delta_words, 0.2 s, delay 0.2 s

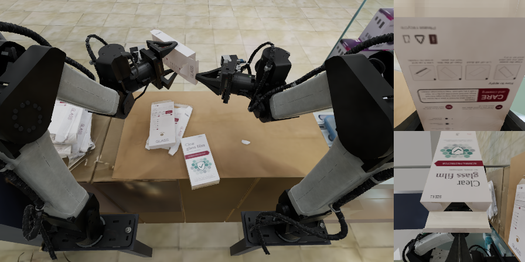R 15 350 429, -96 1 27, 1 100 -3, 0. L -59 349 511, 74 -2 67, -4 -100 0, 81. Camera 555, 1 82 58, 100 -2 0

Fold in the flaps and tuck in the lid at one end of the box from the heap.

R right 14 up 1 away 9 cw 3 L right 12 down 1 near 7 cw 2 close 2
